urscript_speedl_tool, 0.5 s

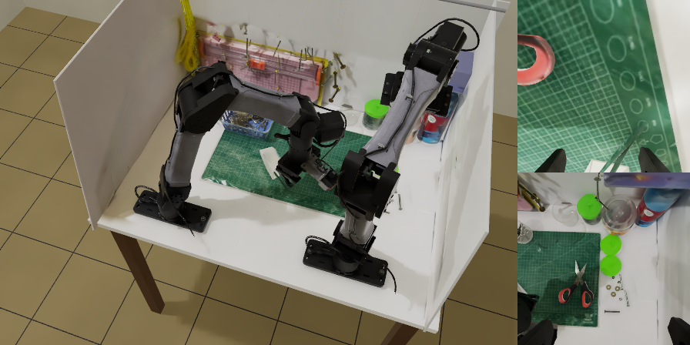R 339 769 752, 12 87 48, 97 1 -26, 92. L 104 1041 744, 1 100 1, -63 1 -77, 60. Camera 1083, 0 81 59, 100 0 0

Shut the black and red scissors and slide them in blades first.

speedl(in_tool([0.058, 0.006, 0.024, 0.38, 0.22, -0.44]), a=5) # right
rq_move(0) # right
speedl(in_tool([0.041, -0.023, 0.001, 0.00, 0.00, -0.69]), a=5) # left
rq_move(86) # left
